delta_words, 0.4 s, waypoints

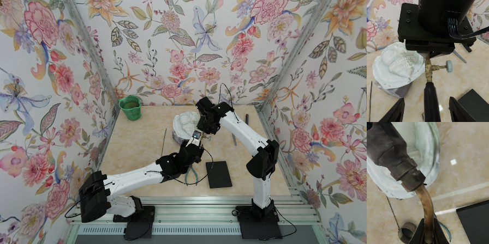R 116 688 509, -10 94 31, 91 22 -36, 10. L 63 658 401, 39 41 82, 89 6 -45, 54. Camera 901, 0 77 64, 100 0 0

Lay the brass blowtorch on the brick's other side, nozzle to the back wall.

R right 4 up 34 tipaway 5 cw 2 tipleft 3 close 10 L right 0 open 1
